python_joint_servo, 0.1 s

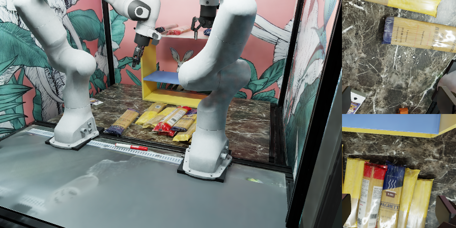R joints 30 -34 -10 -136 -5 108 -25, 383 -183 408, 9 6 -99, 4 -100 -6, 85. L joints -18 -29 -16 -147 2 104 -2, 278 147 280, -13 28 -95, -96 -26 5, 85. Camera -897 -459 598, 86 30 -41, 33 -94 0
right.servo_j([0.519, -0.592, -0.177, -2.370, -0.084, 1.890, -0.434])
right.gripper.move(0.085)
left.servo_j([-0.315, -0.512, -0.286, -2.570, 0.033, 1.819, -0.034])
left.gripper.move(0.085)

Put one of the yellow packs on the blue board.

left.servo_j([-0.291, -0.485, -0.301, -2.593, -0.020, 1.815, -0.163])
